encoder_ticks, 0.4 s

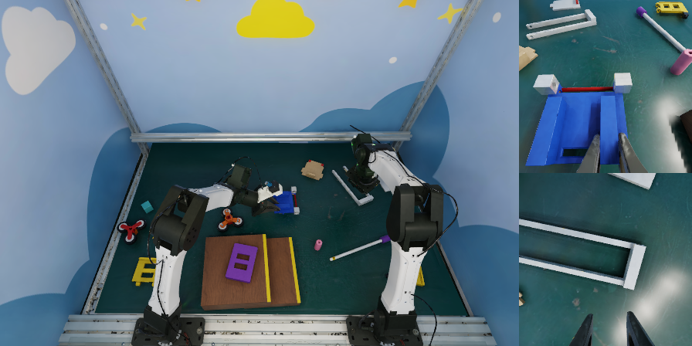R joints 3 121 100 -59 9 55, 451 -319 87, 19 -17 -97, -80 -60 -5, 33. L joints -25 124 78 -7 51 46, 390 -16 58, 2 -86 -51, -100 -3 1, 15. Camera -126 36 892, 63 1 -78, 0 -100 -1
2081,3422,3188,1380,2156,2669,33,1764,3460,2933,1968,2625,2569,15

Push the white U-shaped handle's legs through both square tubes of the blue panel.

2055,3445,3194,1361,2191,2745,33,1764,3460,2933,1969,2625,2569,0
